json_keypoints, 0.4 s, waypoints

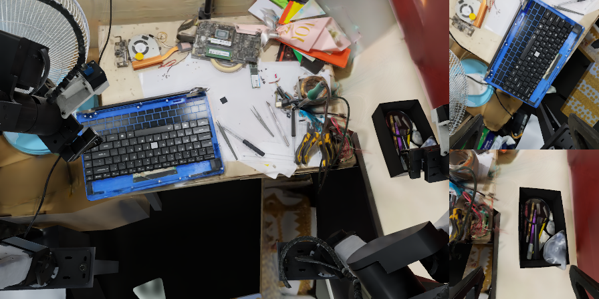R 216 -506 170, 56 -3 -83, 15 -98 14, 93. L 247 189 241, 26 -30 -92, -76 -65 0, 92. Camera -5 -8 875, 30 -9 -95, -3 -100 9
{"right": {"points": [148.4, -502.1, 269.1, 207.3, -450.8, 162.0, 224.2, -561.0, 177.6]}, "left": {"points": [215.6, 225.3, 350.8, 204.4, 152.8, 240.6, 289.2, 225.9, 240.7]}}

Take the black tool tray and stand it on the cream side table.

{"right": {"points": [145.4, -494.3, 276.3, 203.8, -436.0, 172.5, 221.1, -547.3, 181.2]}, "left": {"points": [215.7, 225.2, 350.9, 204.0, 152.2, 240.7, 289.8, 226.1, 240.8]}}
